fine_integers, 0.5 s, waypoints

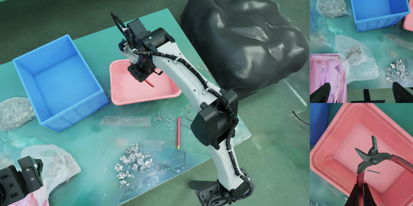R 503 -108 147, 28 15 -95, 40 -92 -3, 8. L 277 269 314, 47 -2 -88, -2 -100 2, 94. Camera 140 -11 749, 35 -15 -92, -41 -91 0
50332,-10773,14657,-29486,-6037,-4655,812,27735,26935,31426,30289,-166,7545,9400

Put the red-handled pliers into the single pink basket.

54316,-7736,11856,-29926,-5608,-4561,0,27728,26927,31435,30285,-170,7547,9400
